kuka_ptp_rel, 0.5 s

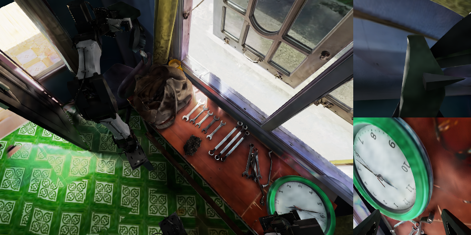R joints -18 96 60 -25 -1 87, 379 -350 75, 46 -13 -88, -85 23 -48, 85. L joints 76 91 82 -7 45 90, 228 647 356, 85 49 -19, -7 -25 -96, 27. Camera 79 -73 851, 21 35 -91, 86 -51 0

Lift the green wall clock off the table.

R: PTP_REL {A1 -0.40, A2 0.90, A3 -4.16, A4 5.15, A5 -0.41, A6 -0.23}
R: GRIP(69.7)
L: PTP_REL {A1 -0.69, A2 7.02, A3 11.87, A4 -19.19, A5 0.66, A6 6.00}
L: GRIP(0.0)
